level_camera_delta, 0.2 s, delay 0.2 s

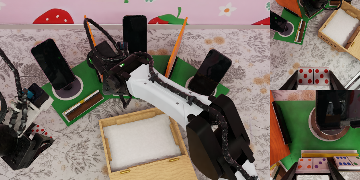R -42 713 464, -2 86 50, 100 3 -1, 53. L -204 545 227, 37 82 44, 77 0 -64, 53. Camera 759, 0 85 53, 100 0 0

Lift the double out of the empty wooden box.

R501510497497498498489 L500500500500500500489
